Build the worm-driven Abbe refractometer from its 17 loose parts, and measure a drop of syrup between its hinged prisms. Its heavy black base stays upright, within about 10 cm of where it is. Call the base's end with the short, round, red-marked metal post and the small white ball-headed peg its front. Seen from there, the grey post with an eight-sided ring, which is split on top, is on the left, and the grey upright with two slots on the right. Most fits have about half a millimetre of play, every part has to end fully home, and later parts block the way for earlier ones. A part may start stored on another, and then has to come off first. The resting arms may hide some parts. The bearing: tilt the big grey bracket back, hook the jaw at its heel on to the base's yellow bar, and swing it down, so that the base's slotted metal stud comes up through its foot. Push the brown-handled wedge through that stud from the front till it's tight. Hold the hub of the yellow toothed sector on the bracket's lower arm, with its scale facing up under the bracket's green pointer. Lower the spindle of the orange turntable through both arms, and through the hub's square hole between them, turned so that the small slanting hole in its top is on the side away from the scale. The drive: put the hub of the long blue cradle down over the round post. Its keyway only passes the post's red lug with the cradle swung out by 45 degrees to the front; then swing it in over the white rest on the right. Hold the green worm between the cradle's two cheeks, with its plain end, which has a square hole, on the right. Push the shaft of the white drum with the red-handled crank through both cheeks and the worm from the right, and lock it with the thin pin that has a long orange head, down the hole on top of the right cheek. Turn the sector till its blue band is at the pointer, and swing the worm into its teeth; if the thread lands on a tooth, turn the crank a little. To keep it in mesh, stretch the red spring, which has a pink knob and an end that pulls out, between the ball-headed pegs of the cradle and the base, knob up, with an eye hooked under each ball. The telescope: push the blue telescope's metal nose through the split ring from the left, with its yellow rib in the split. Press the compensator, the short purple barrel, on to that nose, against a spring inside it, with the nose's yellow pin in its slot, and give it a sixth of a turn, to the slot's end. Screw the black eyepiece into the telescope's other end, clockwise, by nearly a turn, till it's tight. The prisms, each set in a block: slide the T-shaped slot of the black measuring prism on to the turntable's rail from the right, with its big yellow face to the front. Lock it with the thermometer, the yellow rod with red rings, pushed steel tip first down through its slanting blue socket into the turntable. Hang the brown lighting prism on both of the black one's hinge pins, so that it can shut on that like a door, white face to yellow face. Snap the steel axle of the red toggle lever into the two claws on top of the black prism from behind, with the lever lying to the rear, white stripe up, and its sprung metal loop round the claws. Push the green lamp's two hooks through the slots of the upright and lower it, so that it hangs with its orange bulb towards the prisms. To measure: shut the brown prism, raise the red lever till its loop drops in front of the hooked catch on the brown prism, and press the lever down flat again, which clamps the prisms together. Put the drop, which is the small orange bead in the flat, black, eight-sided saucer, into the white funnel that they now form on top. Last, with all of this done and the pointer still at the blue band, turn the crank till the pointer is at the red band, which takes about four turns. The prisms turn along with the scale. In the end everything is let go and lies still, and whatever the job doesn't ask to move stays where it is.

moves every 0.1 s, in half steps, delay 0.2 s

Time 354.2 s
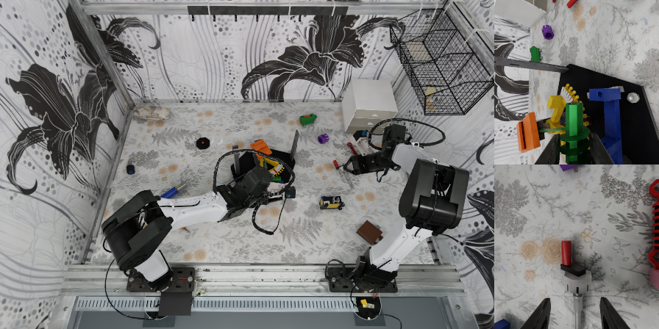C559 R592716377464587533592527529047 L518699357548560564500573431025

hold
hold
hold
hold
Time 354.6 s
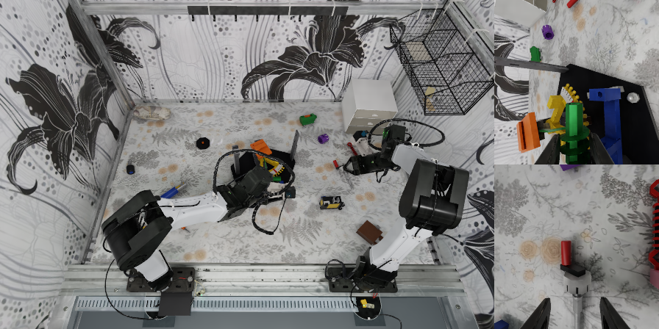C559 R592716377464587534592526530047 L518699357548560564500573431025

hold
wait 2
R496514505
R493522508
R492528511
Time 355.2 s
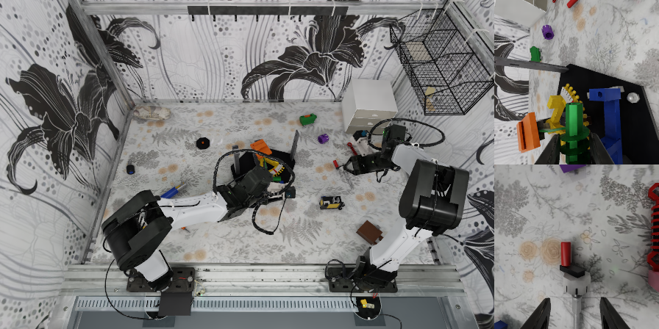C559 R592716377464587534592526530047 L518699357548560564500573431025

R488532511
R489538508
R488542507494502501500
R490542503491502500500
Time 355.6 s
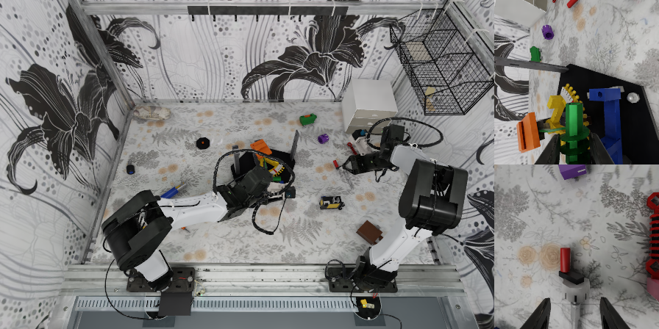C559 R592716379465586537592524532047 L518699357548560564500573431025

R491540505491504500500
R491540505493504499500
R493538504493504499500
R496534500493504499500
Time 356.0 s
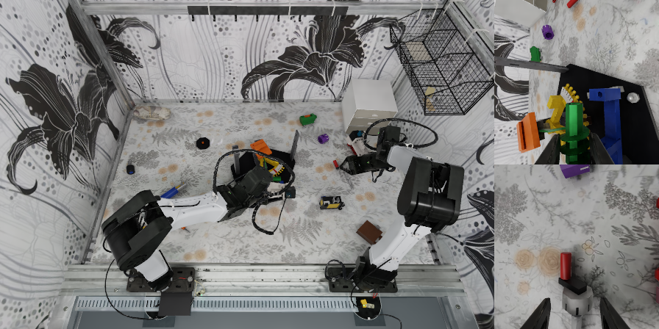C559 R590719380464586537591524532047 L518699357548560564500573431025

R499530498491504500500
R499528498491504500500
R498528496491502500500
R498528496491502500500
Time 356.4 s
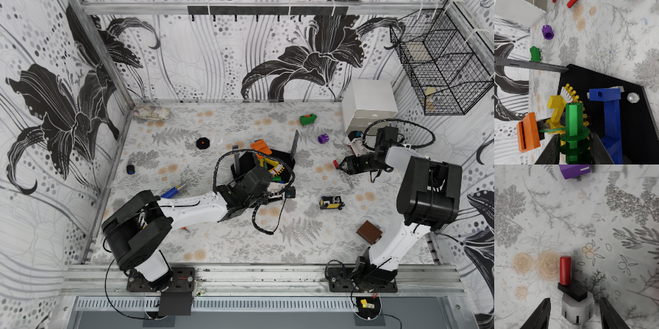C559 R590720380464586537592524532047 L518699357548560564500573431025

R499526498491502500500
R499526498491502500500
R499526498491502500500
R499524498491504500500
R499524498491504500500
R499518498493502499500
R500514500
R500512500
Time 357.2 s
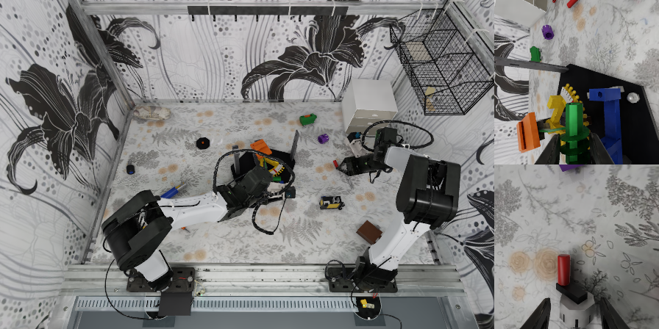C559 R590722380464586536592525531047 L518699357548560564500573431025

R500512500
R500512500
R500512500
R500512500
R498510501
R499504503
R500500504
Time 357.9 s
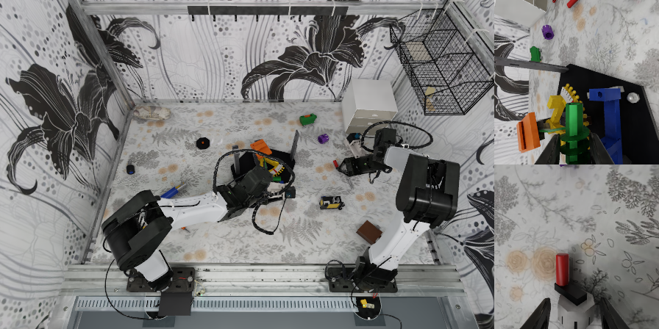C559 R590723379464587534592525531047 L518699357548560564500573431025

R503498505
R502498504
R503496505
R502496504
R502496504
R500496504
R502496504
R502496504
R502496504502502499460
R500496504502502499460
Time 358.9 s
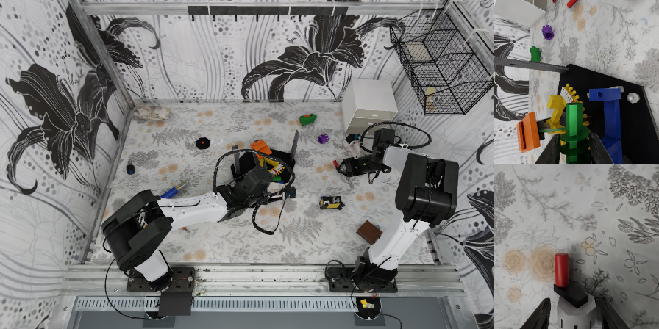C559 R590724379465587534592525531047 L518699357548560564500573431025

R500496504500502500471
R500496504503500501471
R500496504503500501471
R500496504
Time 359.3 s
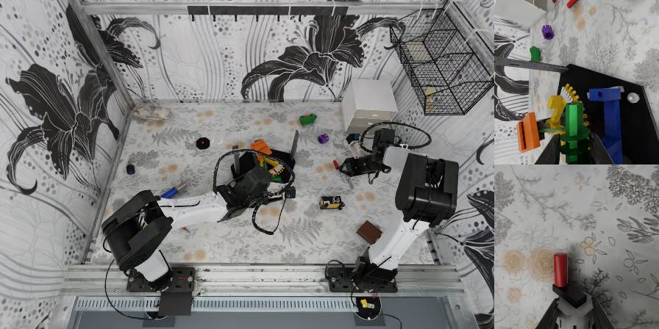C559 R590724379465587534592525530030 L518699357548560564500573431025

R500496504
R500496504
R500496504
R500496504
R500496504
R499496503
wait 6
R489472501
R479448500
R444422498500502500490
R415402498
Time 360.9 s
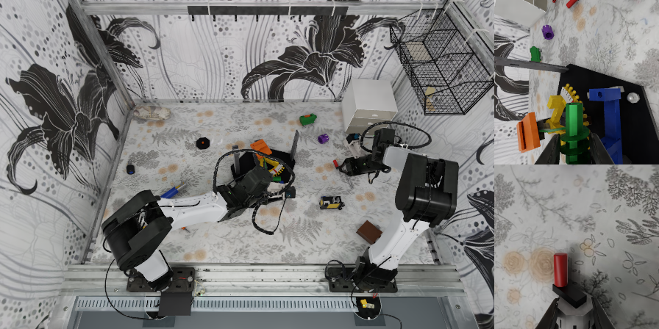C559 R589723379465587533592526530030 L518699357548560564500573431025

R399390498504510500490
R405392497504518500490
R423390496505528502490
R434386500509534504490
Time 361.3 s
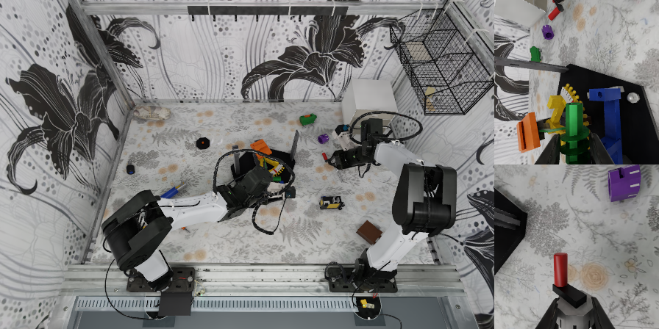C559 R572708380463586536591525533030 L518699357548560564500573431025

R444378501512540509490
R448372501516542512490
R455366497517546518490
R459362492517548523490
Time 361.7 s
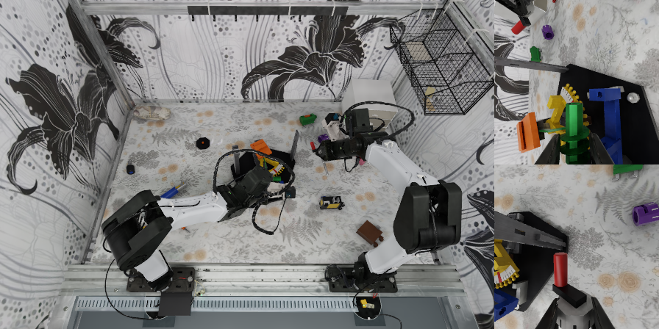C559 R559691380464581546593528524030 L518699357548560564500573431025

R468358488518552529490
R475356484516556534490
R486356478516560542490
R495354473515564549490
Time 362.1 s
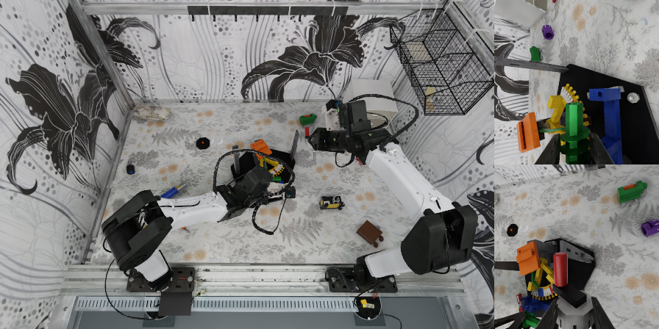C559 R549670378463572559591540509030 L518699357548560564500573431025

R512368471508570553490
R525382470503574555490
R545424482494580551490
R558460489486584546490
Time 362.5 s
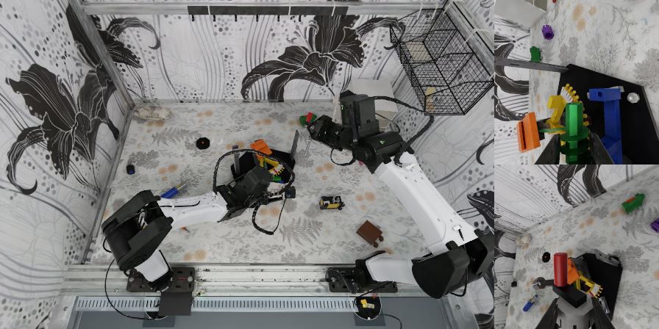C559 R546650373465559572578561488030 L518699357548560564500573431025

R576516502475588534490
R588550511469588523490
R592586518464584508490
R592610523462578498490
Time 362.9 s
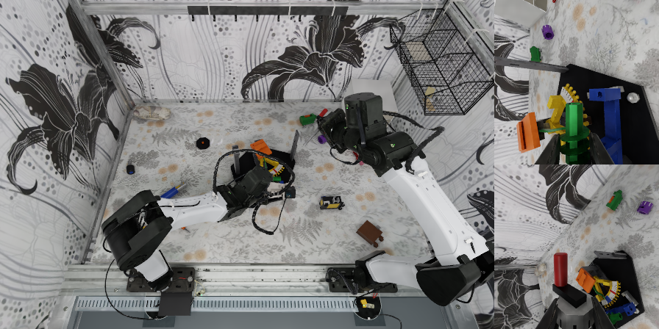C559 R553649372480562576554571455030 L518699357548560564500573431025

R589618517462568489490
R588622511464562483490
R585630502463554479490
R583636494464548476490
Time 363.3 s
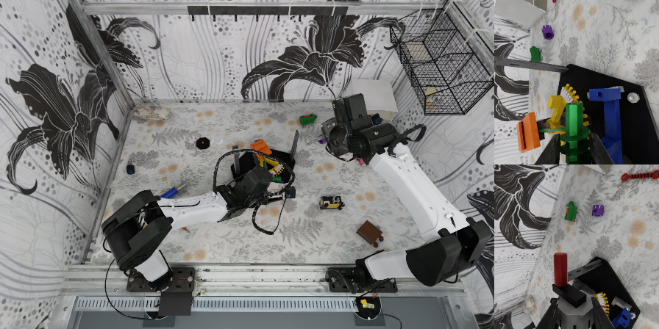C559 R562667376503578563535558427030 L518699357548560564500573431025

R577634487468542474490
R573628488470538473490
R564616488475532475490
R557606492480526477490
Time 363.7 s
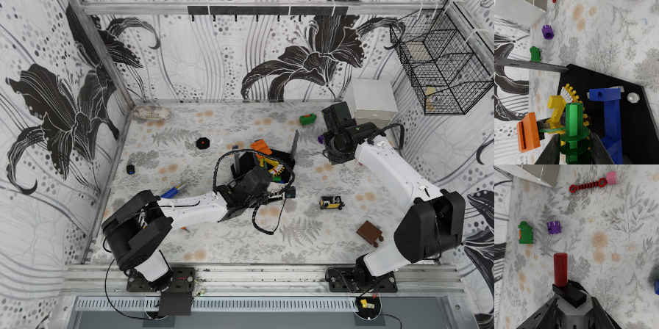C559 R571689375520588543523539411030 L518699357548560564500573431025

R550594491486520478490
R542584493491518480490
R534572495495514482490
R526564497498510483490
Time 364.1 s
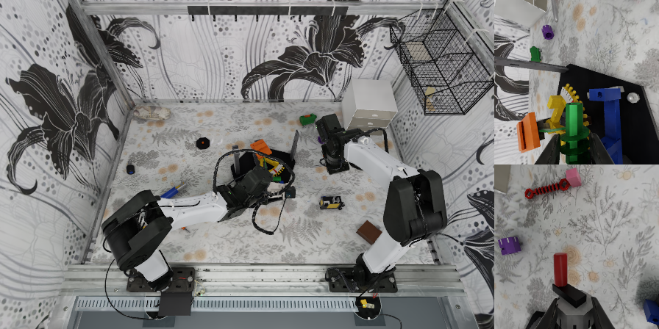C559 R575706373528591530517526405030 L518699357548560564500573431025

R523552501499508485490
R522546502500508484490
R523536504500506484490
R522532502500506484490
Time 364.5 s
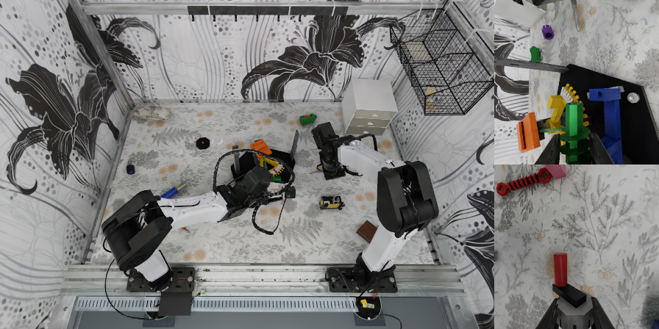C559 R576715374530591528515525404030 L518699357548560564500573431025

R521520497500504487490
R522512495500504487490
R522508490497504486490
R524506489497504486490
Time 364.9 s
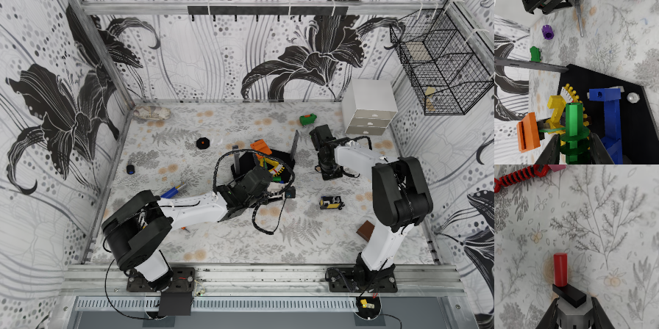C559 R576718375531591529514526404030 L518699357548560564500573431025

R523508488497504486490
R524506489497504486490
R523508488497504486490
R523508488496502484490
R523508488496502484490
R525508487496502484490
R525508487496502484490
R525508487494504485490
R525508487494504485490
R523508488494502485490
R523506488496502484490
R523504488497502486490
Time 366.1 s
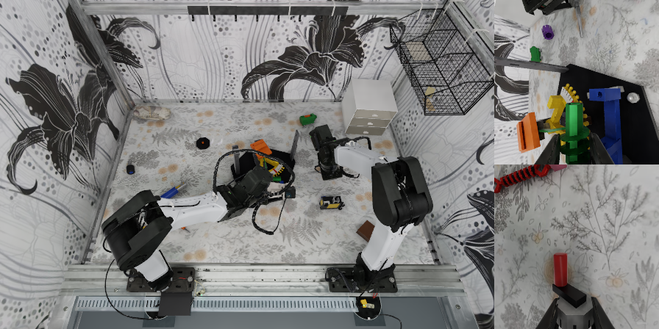C559 R576718375531591529513526404030 L518699357548560564500573431025

R523504488497502486490
R523506488497502486490
R523504488497502486490
R525504487497504486490
R525504487496504484490
R525504487496502484490
R525504487494502485490
R522504486495502487490
R523504488495502487490
R523504488495504487490
R523504488495502487490
R523504488495502487490
R523504488494502485490
R523504488495502487490
R523504488497504486490
R523504488495502487490
R523504488495502487490
R523504488494502485490
R522504486495502487490
R522504486495502487490
R523504488495504487490
R523504488497504486490
R523504488495502487490
R523504488494502485490
R523504488494502485490
R523504488497502486490
R523504488495502487490
R523504488495502487490
R523504488495502487490
R523504488495502487490
R522504486495502487490
R522504486495502487490
R518506488496502489490
R515506490495502491490
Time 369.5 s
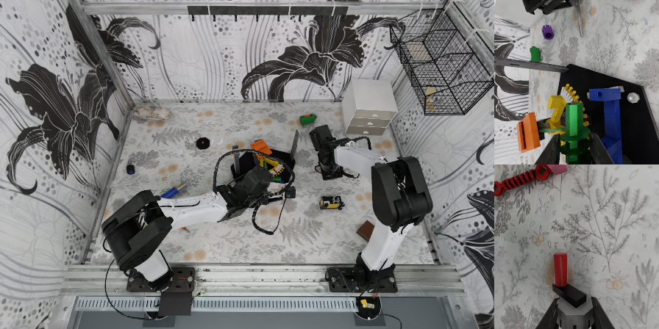C559 R577718375533590529513527405030 L518699357548560564500573431025

R512506489495502491490
R512506489496502493490
R512506489496502493490
R510504490496502493490
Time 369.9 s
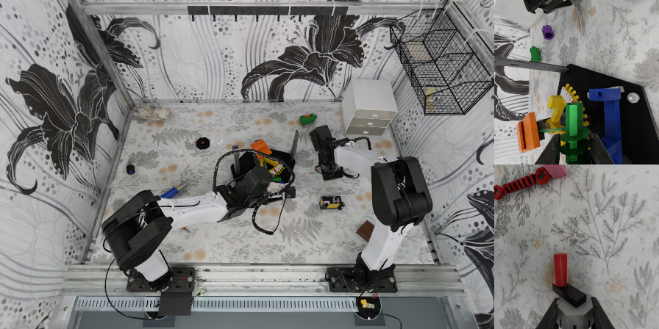C559 R577718375534589529513526404030 L518699357548560564500573431025

R510504490496502493490
R510504490496500493490
R510504490496500493490
R510506490496502493490
R510504490496502493490
R510504490496502493490
R510504490496500493490
R510504490496500493490
R510506490496502493490
R510504490496502493490
R510506490496502493490
R510506490496500493490
R510506490494500494490
R510506490494500494490
R509504491497502495490
R509506491497502495490
R509506491496502493490
R509506491494500494490
R510506490496500493490
R509504491497500495490
R509504491497502495490
R509504491497502495490
R509502491497500495490
R510502493497500495490
R509502491497500495490
R509502491497502495490
R510502493497502495490
R510502493497502495490
R510502493497500495490
R509508491497500495490
R507514492497500495490
R509514491497500495490
R508518493497500495490
R507520496
R507524496
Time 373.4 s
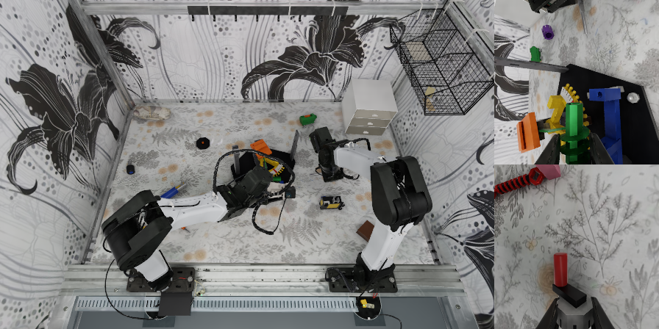C559 R578720374535589528514525404029 L518699357548560564500573431025

R507524496
R507518496
R505510497
R505506497
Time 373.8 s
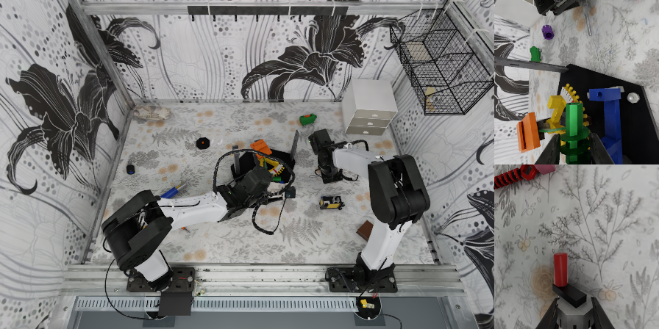C559 R578723374535590527514524404029 L518699357548560564500573431025

R507506496
R507506496
R507506496
R506506494
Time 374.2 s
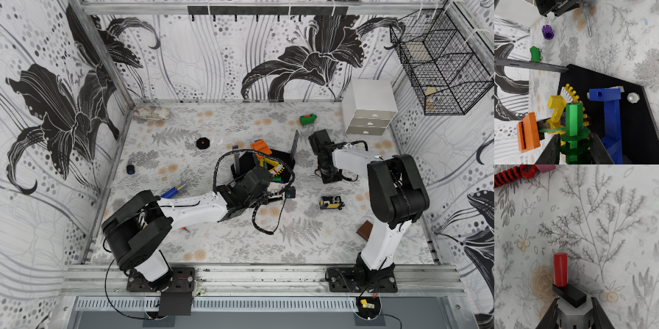C559 R578723374535589528514525404029 L518699357548560564500573431025

R506506494
R506506494497502495490
R506506494497502495490
R506506494
R507504496
R507502496
R505502497
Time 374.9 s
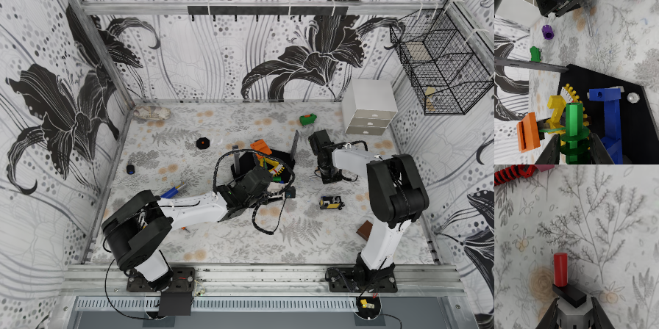C559 R578723374535589527514524404029 L518699357548560564500573431025

R505500497
R505500497
R504500498
R504500500
R504500498
R504500498
R504500498
R504500498
R504500498
R504500498500500496514
R504500498499500498512
R502500499499500498511
hold
